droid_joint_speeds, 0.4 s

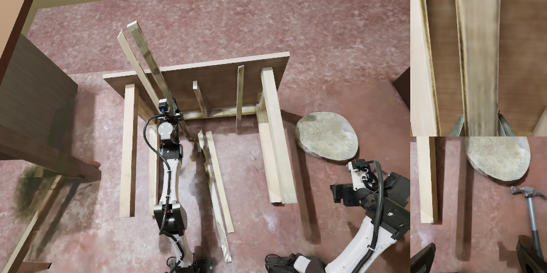R joints -41 91 112 -89 -18 -38, 272 -391 312, 48 -1 -87, 0 -100 1, 92. L joints 2 129 115 18 -1 -3, 679 245 344, 100 5 8, 5 -100 5, 32. Camera 142 -3 1150, 40 11 -91, -3 -99 -14

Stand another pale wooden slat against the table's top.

[0.00, 0.00, 0.00, 0.00, 0.00, 0.00, 0.00, 0.00, 0.02, 0.02, 0.01, 0.00, 0.00, 1.00]
